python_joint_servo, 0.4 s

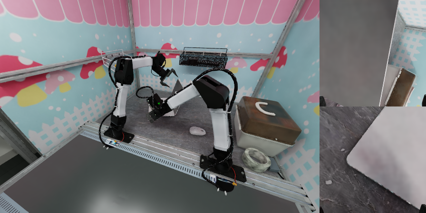R joints 73 110 66 -4 28 0, 216 131 70, 61 44 -66, 76 -55 34, 99. L joints -15 110 108 -48 34 -60, 455 82 243, 36 -68 -64, 37 -52 77, 100. Camera -395 -131 554, 79 30 -54, 36 -93 0
right.servo_j([1.275, 1.913, 1.154, -0.066, 0.481, -0.008])
right.gripper.move(0.099)
left.servo_j([-0.268, 1.926, 1.893, -0.839, 0.598, -1.054])
left.gripper.move(0.100)

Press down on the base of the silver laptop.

right.servo_j([1.282, 1.873, 1.156, -0.083, 0.505, 0.005])
right.gripper.move(0.100)
left.servo_j([-0.262, 1.899, 1.910, -0.845, 0.579, -1.039])
